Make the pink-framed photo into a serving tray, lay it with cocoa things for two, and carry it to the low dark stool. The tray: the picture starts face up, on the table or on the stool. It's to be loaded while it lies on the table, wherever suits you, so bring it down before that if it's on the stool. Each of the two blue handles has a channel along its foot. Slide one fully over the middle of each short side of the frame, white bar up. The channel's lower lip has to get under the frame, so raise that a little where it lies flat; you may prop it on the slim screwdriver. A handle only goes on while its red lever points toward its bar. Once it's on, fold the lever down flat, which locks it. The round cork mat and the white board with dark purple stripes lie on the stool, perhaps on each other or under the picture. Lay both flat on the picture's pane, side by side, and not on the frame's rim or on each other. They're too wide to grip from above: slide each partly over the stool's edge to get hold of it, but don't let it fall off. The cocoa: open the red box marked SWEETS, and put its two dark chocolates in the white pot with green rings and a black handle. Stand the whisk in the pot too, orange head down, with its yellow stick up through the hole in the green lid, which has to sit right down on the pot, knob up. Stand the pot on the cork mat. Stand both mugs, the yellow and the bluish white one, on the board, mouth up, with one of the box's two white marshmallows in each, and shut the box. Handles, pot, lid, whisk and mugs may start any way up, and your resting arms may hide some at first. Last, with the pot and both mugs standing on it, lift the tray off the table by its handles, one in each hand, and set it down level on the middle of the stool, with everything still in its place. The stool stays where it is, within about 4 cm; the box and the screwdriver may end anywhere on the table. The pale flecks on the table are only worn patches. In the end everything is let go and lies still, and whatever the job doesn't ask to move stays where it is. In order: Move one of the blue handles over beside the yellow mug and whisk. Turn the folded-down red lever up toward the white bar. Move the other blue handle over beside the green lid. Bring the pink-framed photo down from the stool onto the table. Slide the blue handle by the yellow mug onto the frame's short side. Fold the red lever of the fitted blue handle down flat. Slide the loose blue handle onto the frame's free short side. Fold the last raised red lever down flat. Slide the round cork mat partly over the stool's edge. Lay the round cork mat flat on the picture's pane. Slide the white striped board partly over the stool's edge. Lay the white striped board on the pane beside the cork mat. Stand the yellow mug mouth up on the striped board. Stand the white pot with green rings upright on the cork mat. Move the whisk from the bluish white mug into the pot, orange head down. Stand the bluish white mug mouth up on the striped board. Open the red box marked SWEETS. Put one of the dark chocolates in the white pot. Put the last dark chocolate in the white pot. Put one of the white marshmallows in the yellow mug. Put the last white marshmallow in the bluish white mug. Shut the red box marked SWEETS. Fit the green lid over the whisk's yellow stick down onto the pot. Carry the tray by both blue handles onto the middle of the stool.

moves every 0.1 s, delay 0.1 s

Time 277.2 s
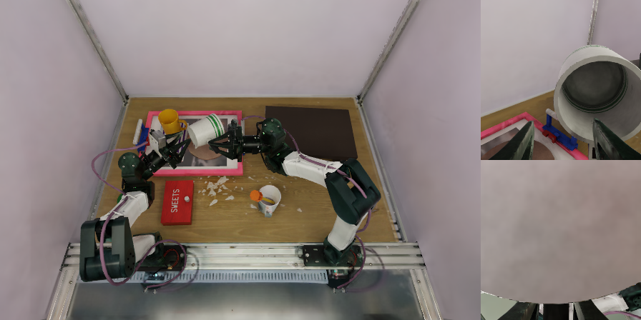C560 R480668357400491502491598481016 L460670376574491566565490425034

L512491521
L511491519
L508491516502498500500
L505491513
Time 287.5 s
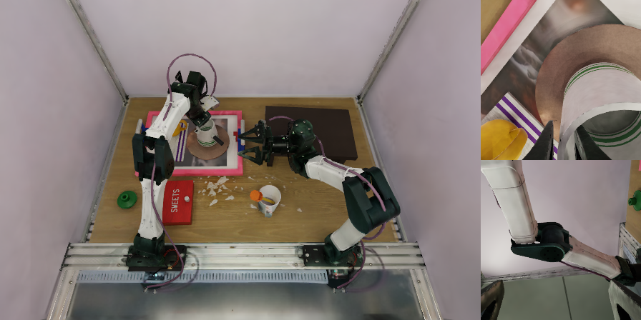C560 R502670358400492502491598481070 L463713420506596527569516429007

L498512497498500503494
L498510497498500503494
L499507498
L499504500
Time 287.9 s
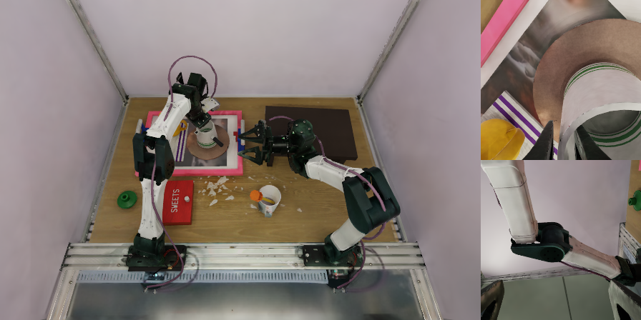C560 R502670358400492502491598481070 L463715419504596526569516429007

L499504500
L499504500
L500504499
L500502499
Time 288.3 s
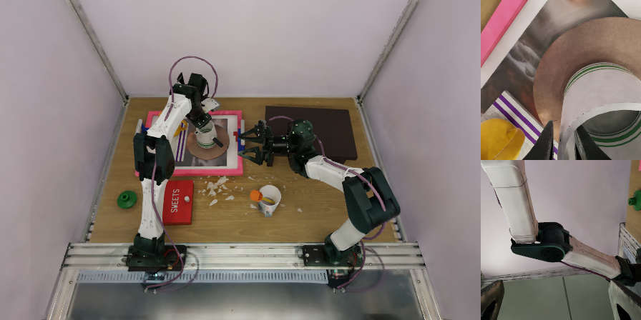C560 R502670358400492502491598481070 L463716419503597526568517429007

hold
hold
hold
R500512507490502494500 L500500500500500499528
R501525513480504487500 L500500500500500499528
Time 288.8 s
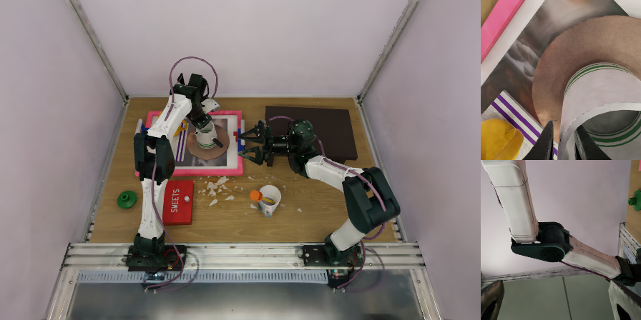C560 R502670358400492502491598481070 L463716419503597526568516429008

R507527520470507480492 L500500500500500499524
R512521526464510475492
R523512517461511472487 L499498496498500500500
R531510502457511469492 L498496493497500500500
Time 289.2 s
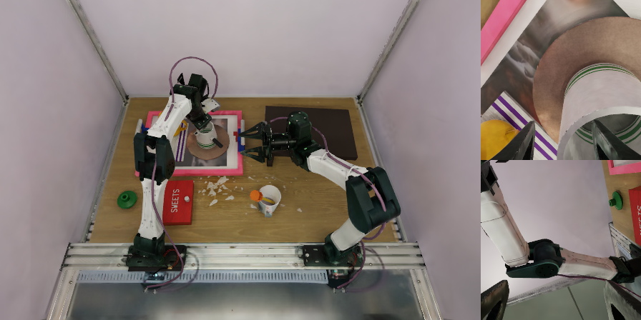C560 R504673367401511510506590457060 L463716419503597526568517429034

R541507477453509467488 L497489488496500501500
R549499457450507466492 L496483483494500501500
R552483443455505469489 L497468486497500500500
R554471434458503472494 L499454491501500499500
